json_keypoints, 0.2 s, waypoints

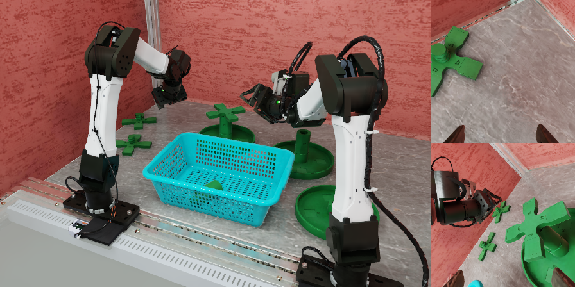R 410 42 194, 43 89 -17, 57 -42 -71, 75. L 488 380 110, 55 46 -70, 75 -64 17, 61. Camera -559 -265 618, 80 35 -49, 40 -92 -1
{"right": {"points": [358.4, -64.4, 215.2, 382.9, 61.6, 228.1, 437.3, 22.0, 160.8]}, "left": {"points": [422.1, 324.3, 193.4, 518.4, 354.3, 116.7, 457.1, 406.0, 103.1]}}

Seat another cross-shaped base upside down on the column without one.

{"right": {"points": [350.7, -40.0, 220.3, 369.7, 85.6, 244.4, 428.2, 53.1, 175.1]}, "left": {"points": [423.4, 373.5, 153.5, 509.9, 433.7, 83.0, 440.1, 476.0, 80.8]}}
